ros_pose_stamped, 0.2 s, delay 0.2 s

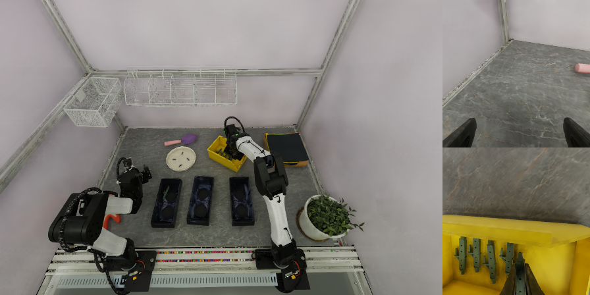R 500 -139 42, 37 1 -93, -49 -85 -20, 10. L 378 361 96, 87 38 -31, 39 -92 -3, 92. Camera -121 -68 877, 63 0 -78, -1 -100 -1
right_pose: {position: {x: 0.4996, y: -0.1394, z: 0.0419}, orientation: {x: -0.944, y: 0.271, z: -0.178, w: 0.056}}
right_gripper: {position: 0.0099}
left_pose: {position: {x: 0.3775, y: 0.3606, z: 0.0958}, orientation: {x: -0.794, y: -0.151, z: -0.575, w: 0.129}}
left_gripper: {position: 0.0916}

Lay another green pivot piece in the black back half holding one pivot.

right_pose: {position: {x: 0.4945, y: -0.1099, z: 0.1250}, orientation: {x: -0.964, y: 0.197, z: -0.136, w: 0.112}}
right_gripper: {position: 0.0040}
left_pose: {position: {x: 0.3776, y: 0.3606, z: 0.0960}, orientation: {x: -0.794, y: -0.151, z: -0.575, w: 0.129}}
